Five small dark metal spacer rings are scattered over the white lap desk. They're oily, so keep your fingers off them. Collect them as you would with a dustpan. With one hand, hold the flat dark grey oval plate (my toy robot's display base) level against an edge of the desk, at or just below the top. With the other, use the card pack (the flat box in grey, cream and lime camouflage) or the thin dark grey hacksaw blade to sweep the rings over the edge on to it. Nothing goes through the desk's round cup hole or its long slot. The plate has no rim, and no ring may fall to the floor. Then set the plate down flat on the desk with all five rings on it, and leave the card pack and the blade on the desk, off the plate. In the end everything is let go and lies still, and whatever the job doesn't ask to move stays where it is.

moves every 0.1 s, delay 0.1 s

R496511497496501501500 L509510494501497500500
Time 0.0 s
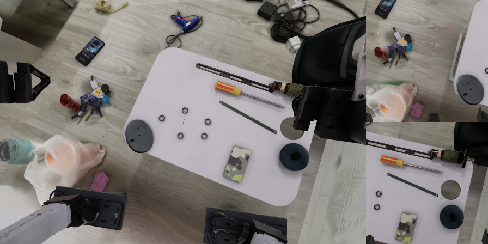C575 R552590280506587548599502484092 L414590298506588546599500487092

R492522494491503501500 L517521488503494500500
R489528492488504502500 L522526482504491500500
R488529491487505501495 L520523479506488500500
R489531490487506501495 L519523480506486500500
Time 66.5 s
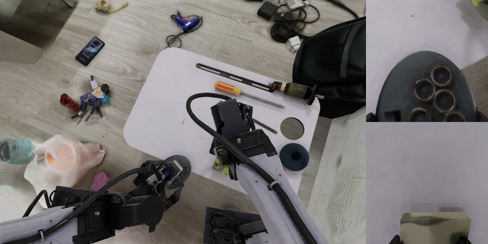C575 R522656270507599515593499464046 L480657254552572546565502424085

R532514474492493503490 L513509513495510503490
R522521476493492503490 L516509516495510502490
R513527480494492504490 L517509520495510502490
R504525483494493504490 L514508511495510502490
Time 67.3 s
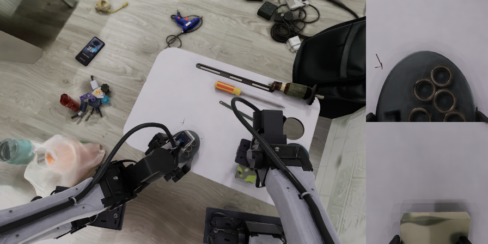C575 R537661265507599513595498468046 L486658273550573546565504424085

R493519487494498504490 L510512499495509500490
R493516487494498504490 L508515497495508500490
R493515488494498504490 L507516496494508500490
R493514488495499504490 L506515494494507500490
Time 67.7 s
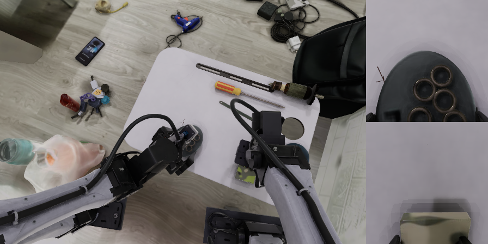C575 R537663265507599512595497468046 L488659276550574545563504423085

R493514488495499504490 L506514492495507500490
R494511490496499504490 L505515491495507499490
R496506495497499503490 L504516490495507500490
R498503498 L502518489494507500490
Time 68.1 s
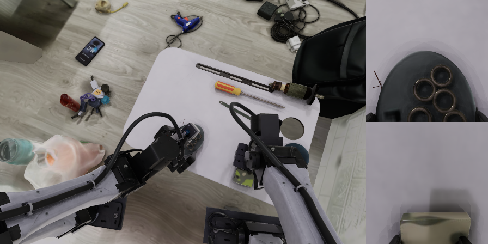C575 R536666262504600509595499469046 L489661278551573545563504422085

R498502498 L500517488494506501490
R498502498 L499515487494506501490
R498502498 L498513487494506501490
R498502498 L499513487494506501490
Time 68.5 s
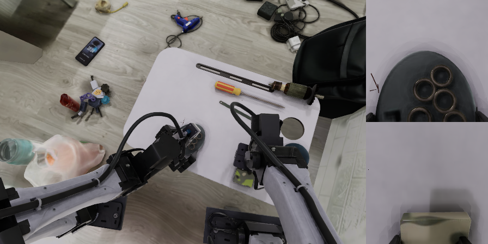C575 R536666262504600509595499469046 L490662278551573545563504422085

R498502498 L499513487494506501490
R498502498 L499513487494506501490
R498502498 L498511488495505500490
R498502498 L498508490496504500490
R498502498 L497506493497503501490
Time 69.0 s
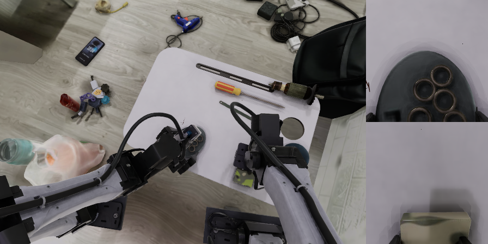C575 R536666262504600509595499469046 L490664276553574541560502420085

R498502498 L498504496
R498502498 L498503498
R498502498 L498503499
R498502498 L498501500
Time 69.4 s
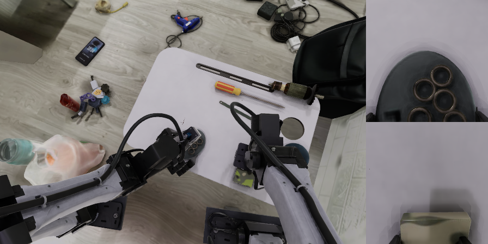C575 R536666262504600509595499469046 L490665275554575539558500419085

R498502498
R498502498
R498502498
R498502498
R498502498499499501528 L499501500500499500514
R498502498499499501528 L499501500500499500507
R499502498499500500523 L499501500500500500506
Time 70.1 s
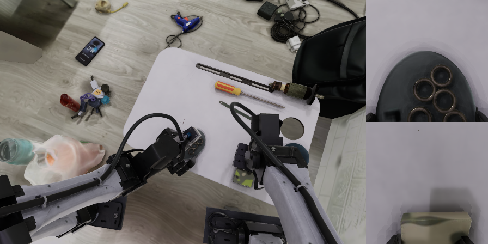C575 R535666262503600508595500470061 L490665275554575538558500419088

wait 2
R502499501
R501492501 L496494497
R501484501 L492487494
R502472503 L487475491
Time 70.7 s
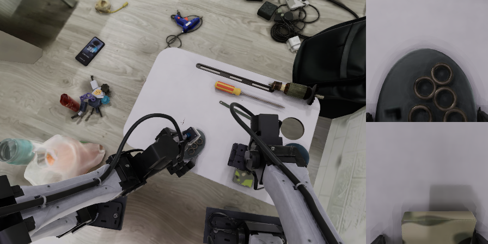C575 R535666261502600506595500470073 L489665274553576538558500419091

R502460510505501499500 L488462491
R502450517507501499500 L491449492503500495500
R502447516507500499500 L492444492503500495500
R502462514507501499500 L501456498504500494500
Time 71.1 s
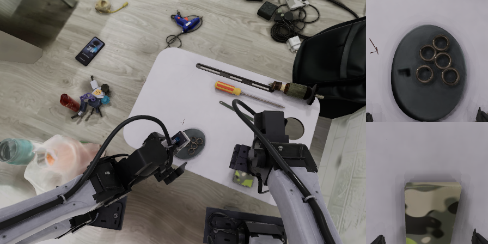C575 R535657259502600503595499470073 L480658269548580535558501419091

R502476513507500499500 L512465504505500492500
R501487508504500499500 L513477505504500494500
R501488508504500499500 L510482504503500495500
R501488508504501499500 L511482505503500495500
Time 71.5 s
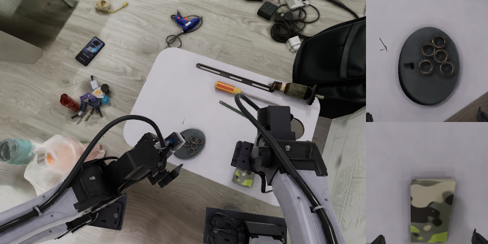C575 R535652260502600505595500470073 L479652268550579536558500419091

R502488508504501499500 L511481504503500495500
R502490507503501499500 L509484504503500496500
R501494504 L505490502502499497500
R501497502 L502496501
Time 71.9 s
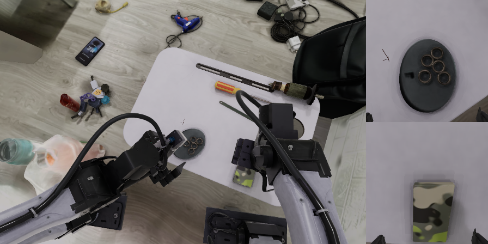C575 R535649262502600508595500470073 L481648269553576538558500419091

hold
hold
hold
hold
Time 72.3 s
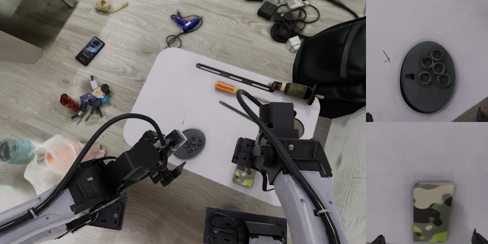C575 R535649263502600508595500469073 L481648269553576539559500419091

hold
hold
hold
hold
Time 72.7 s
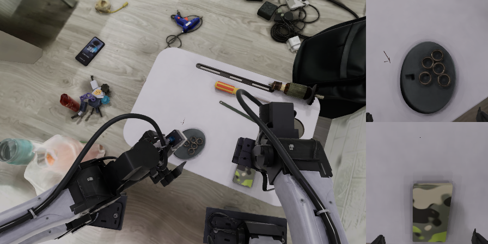C575 R535649263503600508595500469073 L482648269553576539559500419091

hold
hold
hold
hold
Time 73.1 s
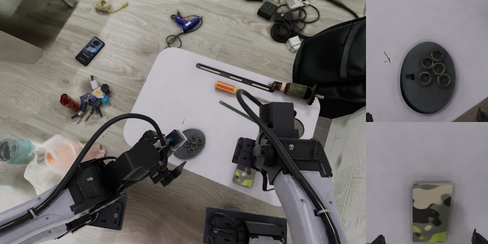C575 R535649263503600508595500469073 L482648269553576539559500419091

hold
hold
hold
hold
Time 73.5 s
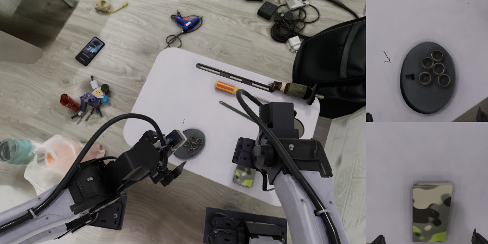C575 R535649263503600508595500469073 L482648269553576539559500419091

done
